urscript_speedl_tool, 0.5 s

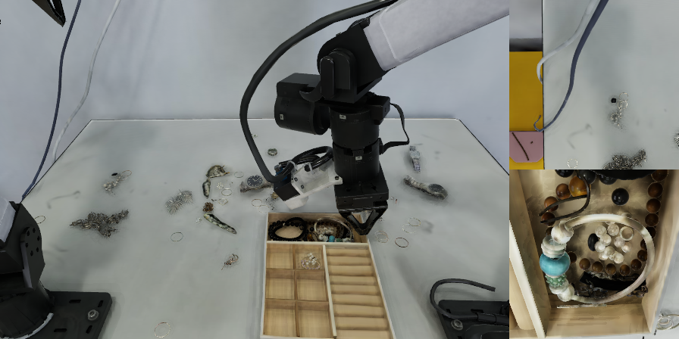R 147 374 388, 18 98 2, 7 -4 100, 42. L -330 118 543, 3 88 47, 100 -1 -5, 92. Camera 426, -1 59 81, 100 2 0

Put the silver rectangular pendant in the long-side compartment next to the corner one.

speedl(in_tool([0.007, -0.001, 0.026, 0.03, -0.06, -0.01]), a=5) # right
rq_move(135) # right
speedl(in_tool([0.000, 0.000, 0.000, 0.00, 0.00, 0.00]), a=5) # left
rq_move(0) # left
